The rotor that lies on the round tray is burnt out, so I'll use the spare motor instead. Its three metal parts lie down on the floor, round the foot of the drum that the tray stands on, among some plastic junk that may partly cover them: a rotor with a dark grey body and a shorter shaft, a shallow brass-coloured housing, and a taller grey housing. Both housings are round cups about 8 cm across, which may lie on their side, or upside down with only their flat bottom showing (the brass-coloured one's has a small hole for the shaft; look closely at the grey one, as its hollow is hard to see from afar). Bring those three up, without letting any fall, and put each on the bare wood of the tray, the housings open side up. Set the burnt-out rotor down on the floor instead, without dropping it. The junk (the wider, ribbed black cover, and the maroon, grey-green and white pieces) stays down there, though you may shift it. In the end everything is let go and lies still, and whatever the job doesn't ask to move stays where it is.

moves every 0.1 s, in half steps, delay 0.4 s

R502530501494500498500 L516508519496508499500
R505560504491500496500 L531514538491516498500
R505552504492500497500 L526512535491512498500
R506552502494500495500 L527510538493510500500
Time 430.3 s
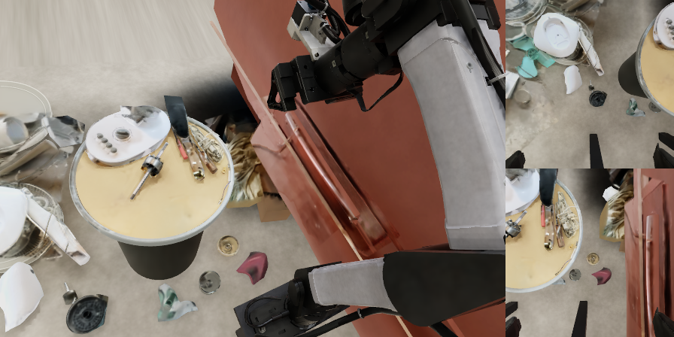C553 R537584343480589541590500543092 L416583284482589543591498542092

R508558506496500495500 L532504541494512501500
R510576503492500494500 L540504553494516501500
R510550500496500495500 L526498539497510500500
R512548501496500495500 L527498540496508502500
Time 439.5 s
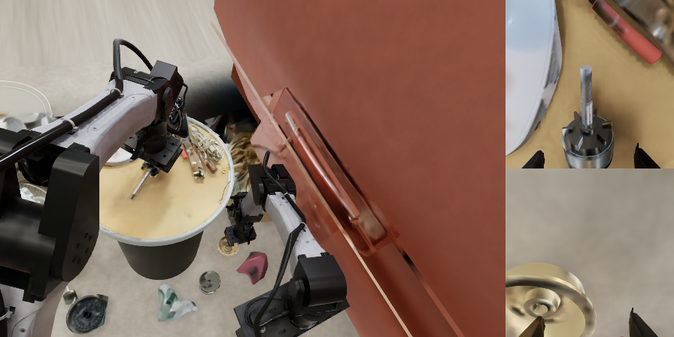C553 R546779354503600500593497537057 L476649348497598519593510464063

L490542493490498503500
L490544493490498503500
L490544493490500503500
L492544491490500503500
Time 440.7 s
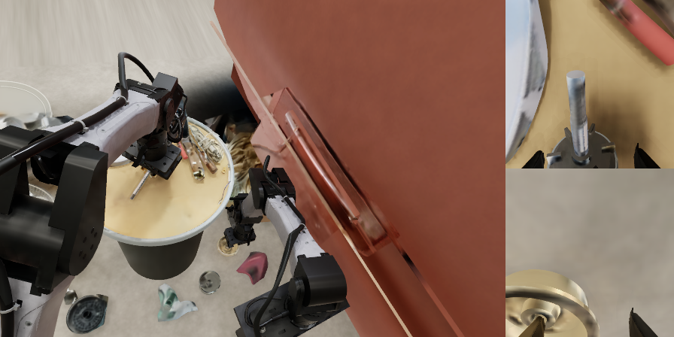C553 R546781354501600499593499537057 L476656347496599515592510463063

R502518501500500500468 L500498500500500500505
R501516498500500500460 L500498500500500500490
R500510493500500500474 L500498500500500500460
R501504496500500500489 L500498500500500500460
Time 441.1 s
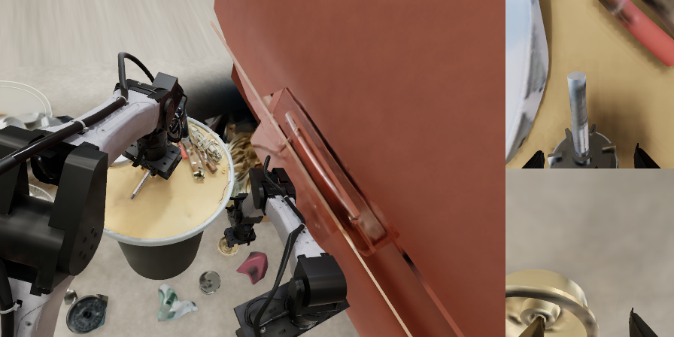C553 R546781354501600499593499537048 L476656347496599516592510463063

R501502496500500500489 L500498500500500500460
R501502496500500500489 L503498500500500497460
R501502496 L503498500500500497460
R497486510503500500490 L503488500
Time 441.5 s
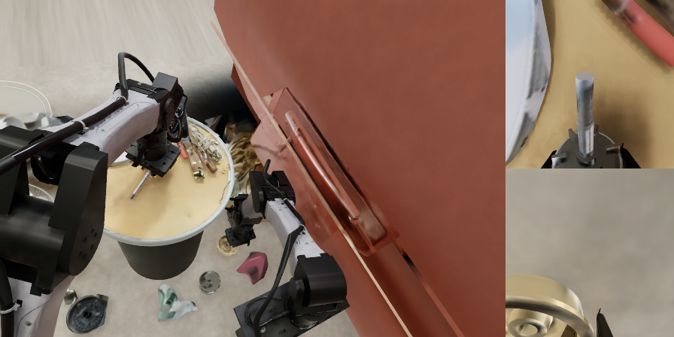C553 R546783354501600499593500537012 L475656347495599516592511463042

R496472525506500499490 L500480500
R496470525 L500478503
R497460520 L502462504
R496448525504500501490 L503446510
R496428529 L504422518507500498490
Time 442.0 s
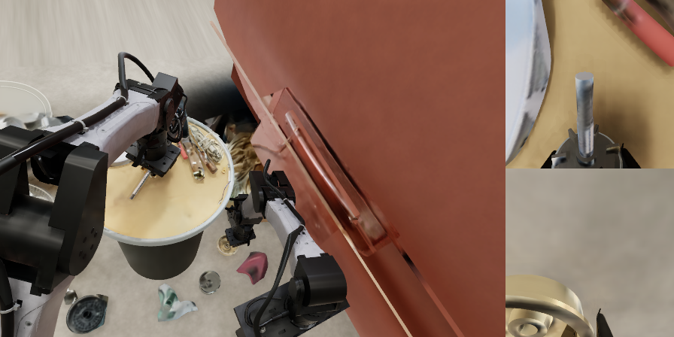C553 R546783354501600499593500537012 L475656347495599516592511463042

R495416536507500500490 L505404526512500497490
R494430545509500502490 L506422529515500496490
R493452550510500500490 L505448524512500497490
R494470545510500500490 L504462515510500497490
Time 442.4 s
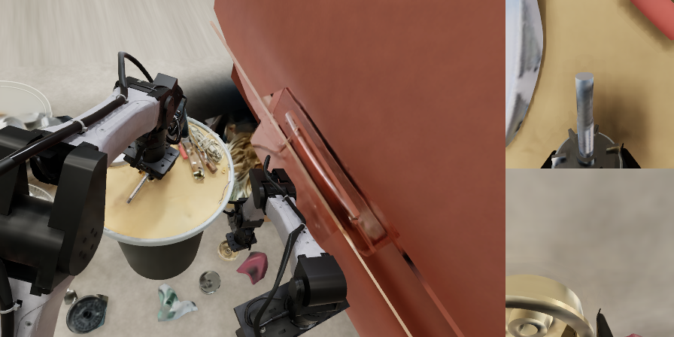C553 R547781348501600495593500537012 L475654343494599510592509462042

R495474536507500500490 L504462518510500497490
R495474536509500502490 L504464518511500498490
R495474536509500502490 L504464518512500497490
R495478536507500500490 L503472512510500497490
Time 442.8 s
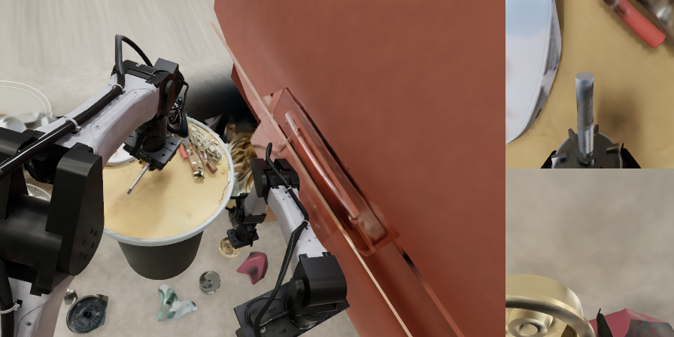C553 R547774349501600495593500537012 L475648345494599511592510463042

R497484530507500500490 L502472511508500499490
R498492516 L502472511508500499490
L501476508507500498490
R502502494 L500484503
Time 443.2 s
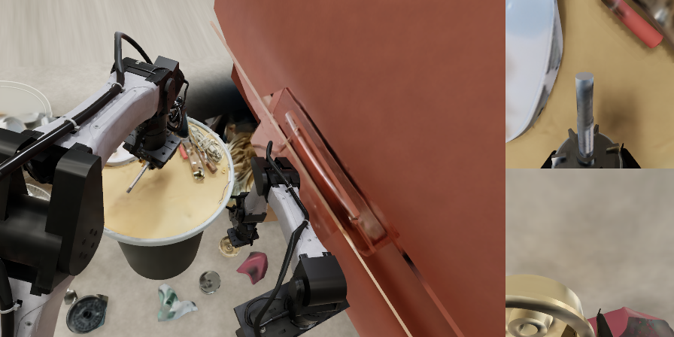C553 R547773350501600497593500537012 L475647345494599512592510463042

R502502494 L500484503
R501502496 L502486501
R501502496 L502486501
L499490502
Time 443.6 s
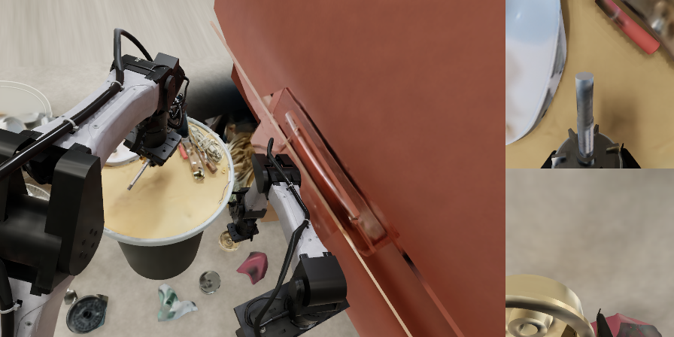C553 R546771354501600500593499537012 L475646347495599514592510463042

hold
hold
L498504499
L500504500
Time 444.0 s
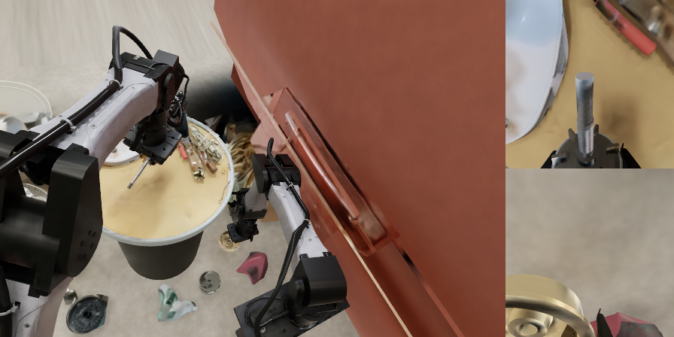C553 R546771353501600499593500537012 L475644347495599515592510463042

L498504499
L498504499
L498504499
L498504499
L498504499
hold
R502472491494502498490 L474506481497494500490
R502442487491504496490 L453508462493488500490
R501442498495504496490 L453508460493488500490
R499430522501504496490 L446508455493486500490
R501420516498506496490 L447510448493486500490
R504410505495506494490 L439514434488484499490
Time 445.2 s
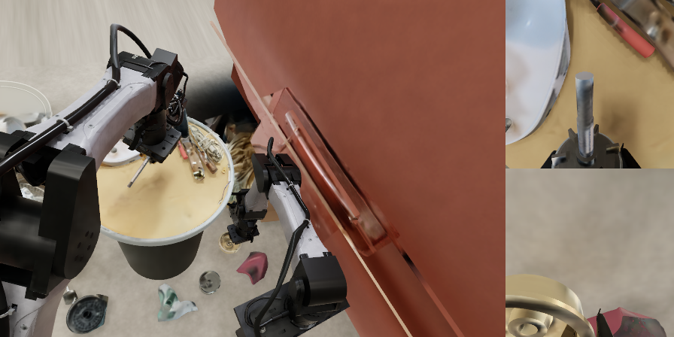C553 R547770350501600497593500537012 L474644346496599516593510464042

R501430508496506495490 L453512450491486498490
R501430508498506493490 L452514451494486498490
R502424501495506494490 L450518443494484498490
R501410496493506492490 L442520431491482498490
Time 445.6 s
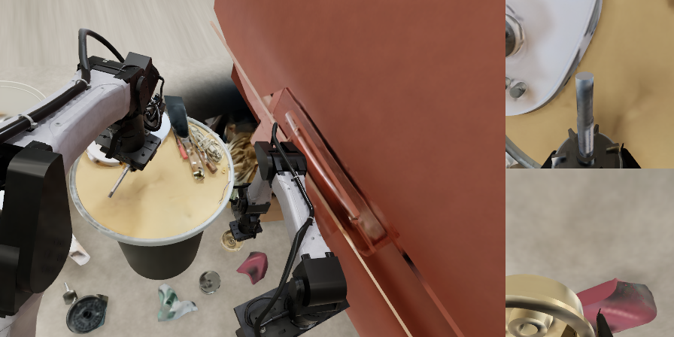C553 R547760350502600494593500536012 L466644341495599513595509469042

R498428509499504494490 L454516445491486498490
R499428512501504496490 L455518446491486498490
R499422502498504493490 L453524442493486500490
R499412494495506494490 L445530431491484498490
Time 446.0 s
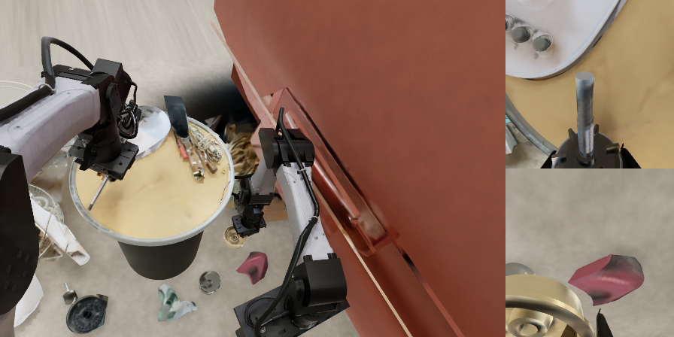C553 R548747348505599489594499534012 L456645332495599511597508477042

R496430505499504494490 L456524442491486498490
R497428508501504496490 L458532443491486498490
R497422498498504493490 L460540443492486497490
R499410492496504492490 L453548430490484497490
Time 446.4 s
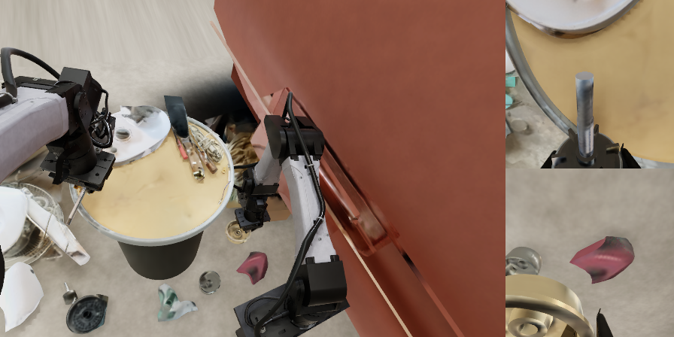C553 R549735348507599487595498532012 L447646325494599509599507486042

R496430505502504494490 L464542441490488497490
R496430505504504495490 L471550446491490498490
R499424494499504494490 L474560448492488497490
R500410487498504493490 L470572437491486496490
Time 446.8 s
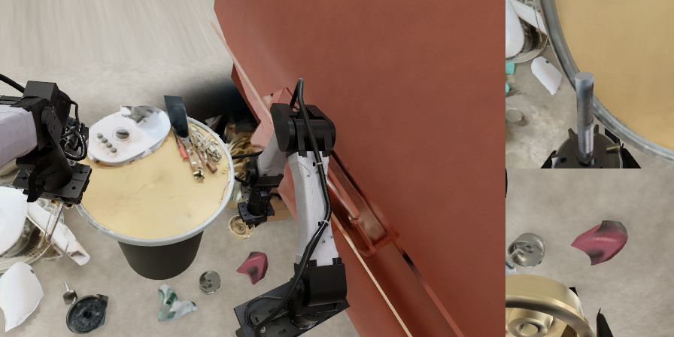C553 R549723347508598484595497530012 L439650318494599508600506495042

R496430502502504494490 L478562443488488496490
R496430505504504495490 L484564445488488496490
R499426492499504494490 L487574448491488496490
R501412486499504494490 L482590437489484494490
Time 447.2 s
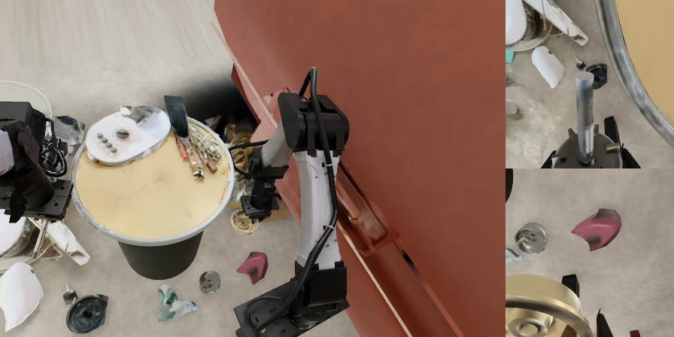C553 R550711346510598483596495528012 L432656311494600508600506503042

R498430499504502495490 L490580437485488494490
R497430500504502495490 L496590435480488493490
R498426489499504494490 L501602436480486493490
R500414487500504493490 L501616426479484492490
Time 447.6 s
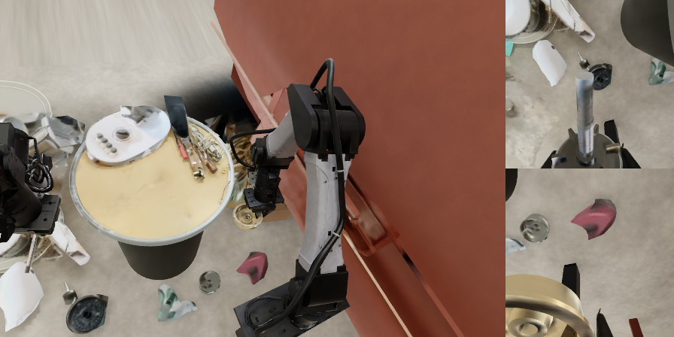C553 R550699345511598482596494526012 L427663307493599510599506510042

R497432498504504495490 L505600426479486492490
R498430499505504496490 L505598426480486493490
R500426490501504496490 L506600429482484494490
R500412490504504495490 L507612420480482493490
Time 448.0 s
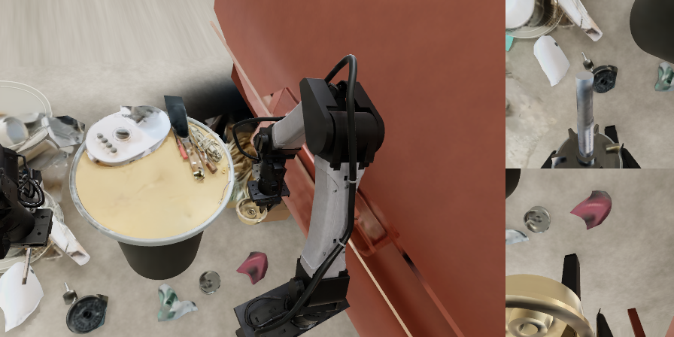C553 R550687343512598482597492525012 L423672303492599510598506516042

R497432500505504496490 L513596420477486490490
R494430505507506498490 L514594418479486492490
R490424503506506499490 L511596423484484495490
R484406511510506500490 L512608414482482494490
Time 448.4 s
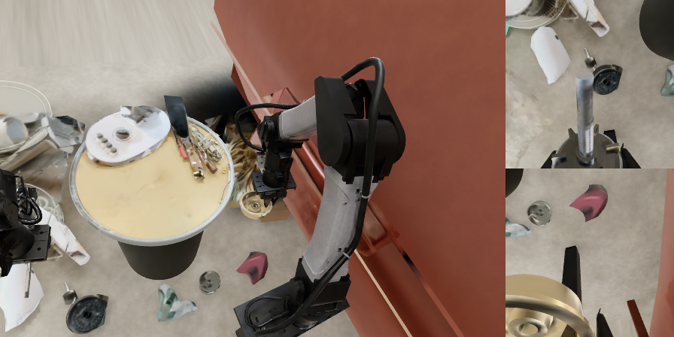C553 R551675342513597482597491523012 L420683299492599510597506523042

R482422524514504501490 L520594410477486490490
R464432525513506502490 L523592410479486492490
R450436517508508503490 L518594416484484495490
R435426516509508504490 L519604409482482494490
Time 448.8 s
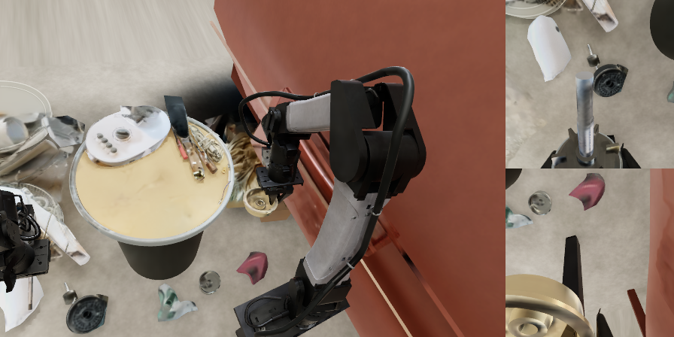C553 R551664339514597480597490520012 L419694295491599510596506529042

R447438520511508506490 L527588405479484492490
R437446520512510507490 L528586403478486493490
R428454516510510507490 L523588410484486495490
R411452515510510507490 L521600403482482497490
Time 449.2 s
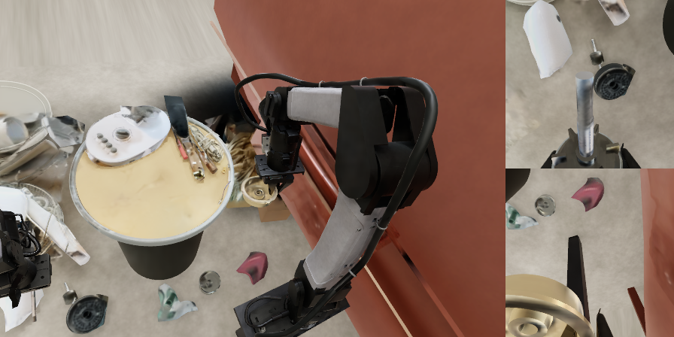C553 R548655340514598483598489519012 L417704292490599510594506534042

R428460516508510506490 L526582402479484494490
R428466513508512506490 L528580403479484494490
R421470508504512505490 L521582413485484496490
R408470509504510505490 L521596406485482496490
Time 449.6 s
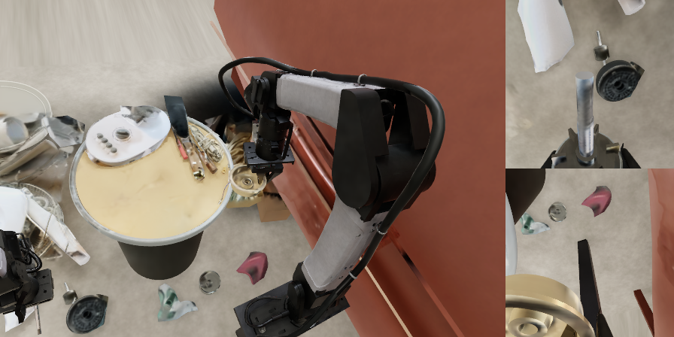C553 R538647342512598487598490517012 L417717285490599510591505540042

R426482509502510504490 L527580408482486497490
R426488505502512504490 L530578410482486497490
R422488504502512504490 L527580418487486498490
R406486505504510505490 L525592411488484499490
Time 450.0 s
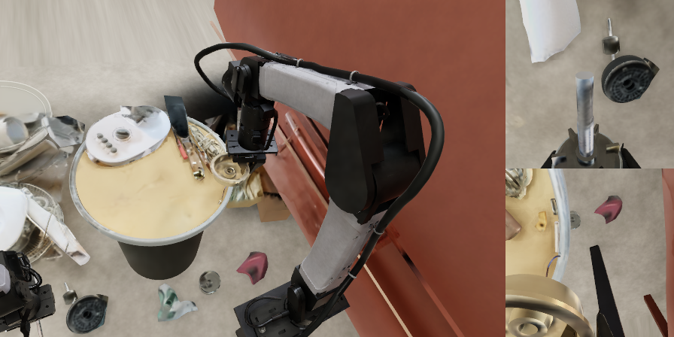C553 R526641343509599492599493514012 L416727279489599509588506547042

R425490503502510504490 L533576410485486496490
R426496502500510503490 L539578409484488495490
R420500503500512503490 L535582416485488496490
R406502502503512502490 L530594417487486498490
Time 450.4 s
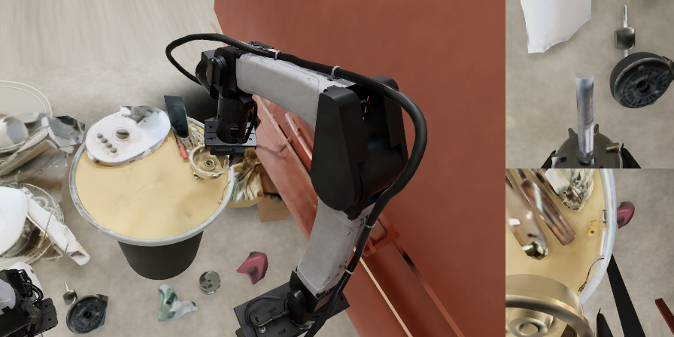C553 R516639344506600495599495511012 L416737274487599510586507551042

R426502499503510502490 L535574416485488496490
R436520499502510501490 L540576420485490494490
R438536503503510502490 L541584426486492495490
R432548504503508502490 L540594427486492495490
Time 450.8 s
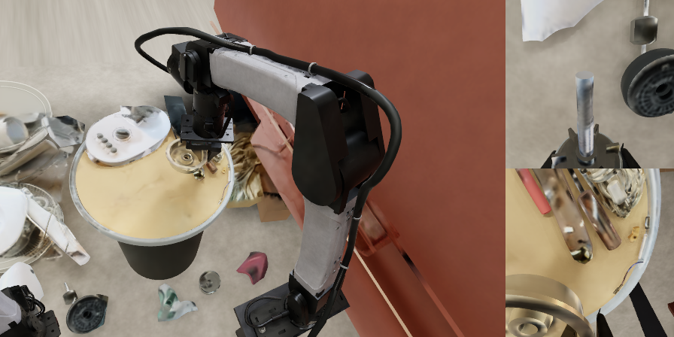C553 R504637345503600497600497509012 L415748269484598510583507556042

R443538502502506501490 L543574427486492495490
R462540501500506500490 L545564431485494494490
R472540507502506501490 L545560434485496494490
R479544504 L545560436483496492490
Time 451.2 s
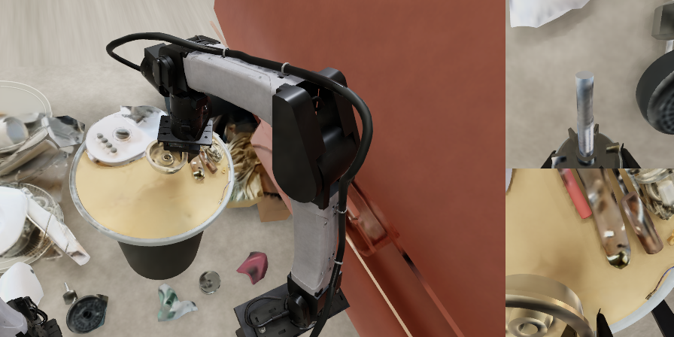C553 R493641345502600499600498506012 L414761266482598511580508560042

R489546494 L548554433483496492490
R494548488495502496490 L550546430483496492490
R497540488495500496490 L554536428483496490490
R497534488495500496490 L554534428483496490490
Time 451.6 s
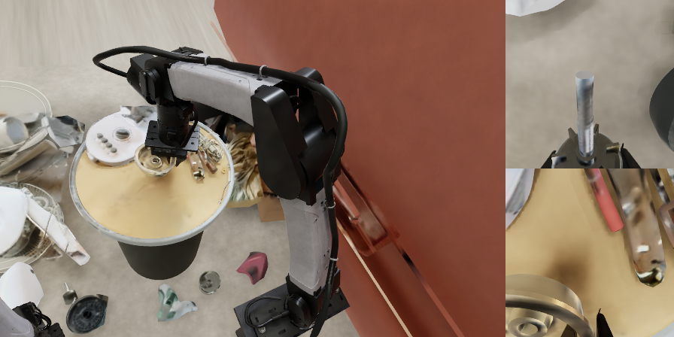C553 R487646346499600501600501503012 L413770265481597511579508561042

R498534489495500496490 L552534431483496490490
R498536489495500496490 L550538433484496491490
R500538487494500495490 L553538430483496490490
R500538487494500495490 L554538428483496490490
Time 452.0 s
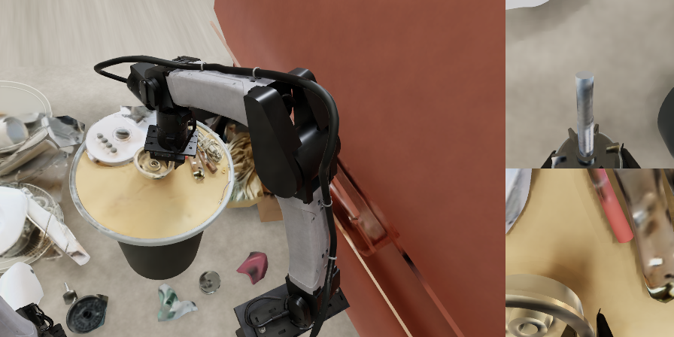C553 R487650346499600502600501503012 L413774265481597511579509561042

R498534489494500495490 L556532429483496490490
R498526489494500495490 L556526429483496490490
R498522489495500496490 L555522431483496490490
R497520490 L553522430484496491490
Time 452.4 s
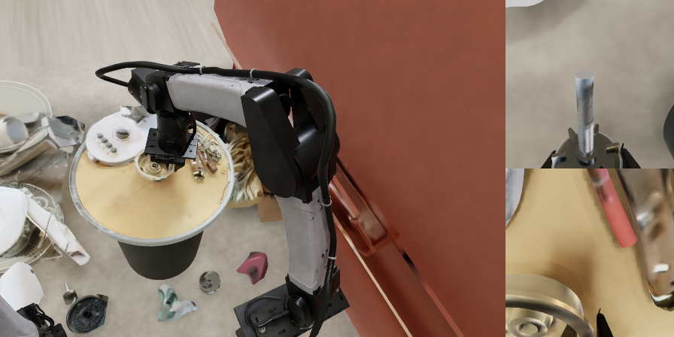C553 R487653346499600502600501503012 L413777266481597511579509561042

R497520490 L552522431484496491490
R497518490 L555522431484496491490
R496516492 L544516441486496492490
R498510493 L531508458489498494490
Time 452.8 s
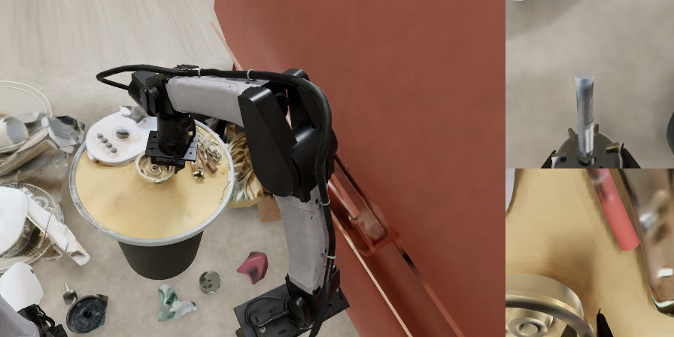C553 R487654346499600501600501503012 L413778265481598511579509561042

R498504496 L514502478494498498490
L503498492
hold
hold
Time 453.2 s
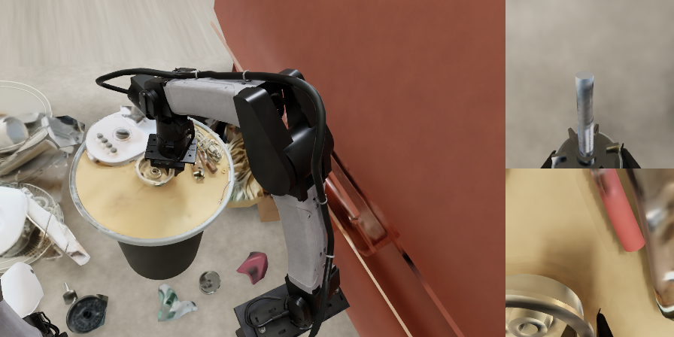C553 R487656345501600500600499503012 L418780259484598506578509561042

hold
hold
hold
hold
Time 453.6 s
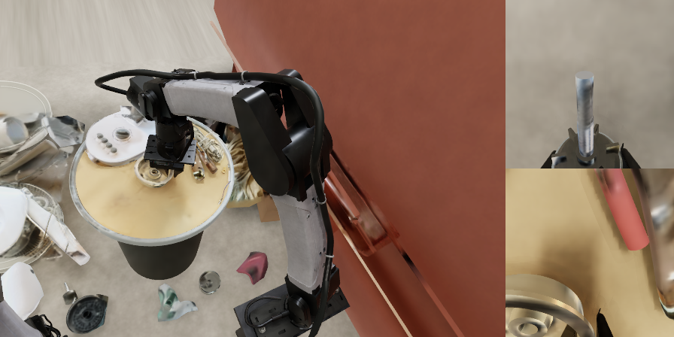C553 R487656345501600499600499502012 L419780257484599504578510562042

hold
hold
R500500500500500500518 L498500503500502500524
R500500500500500500518 L498500503500502500524
R500500500500500500513 L499500502500502500521
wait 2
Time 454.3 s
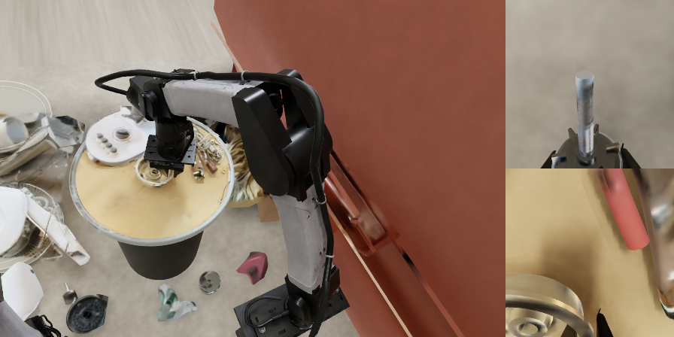C553 R487656345501600499600499502013 L419780257484599504578510562043

hold
R499470502 L493472510503500502500
R496440502 L485446516505500504500
R507404500502494504500 L487418528
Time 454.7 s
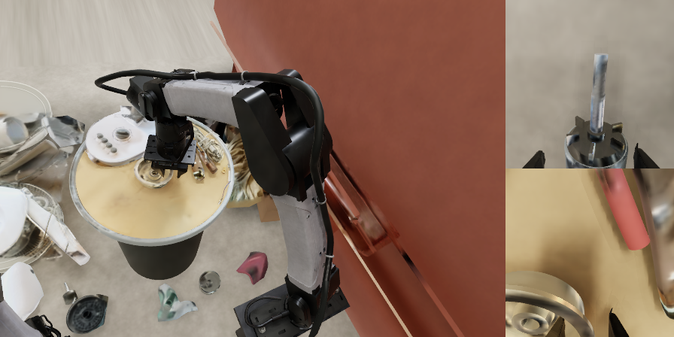C553 R487656345500600499600500502028 L419780257484599504578510562063

R515376504506488512500 L480404547506502505500
R539394494506476519500 L478410569506502505500
R554418495510466527500 L485422579506504505500
R560454493504468521500 L491444568506502502500
